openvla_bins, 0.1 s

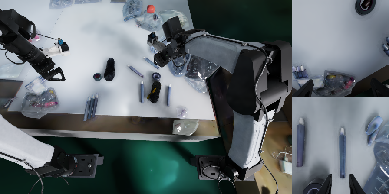R 61 -191 628, -36 2 93, 70 -66 28, 30. L -397 -108 529, 3 36 93, 73 63 -27, 94. Camera 554, -1 -42 -91

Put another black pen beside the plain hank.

128 128 128 128 128 127 83 128 128 128 128 128 128 255
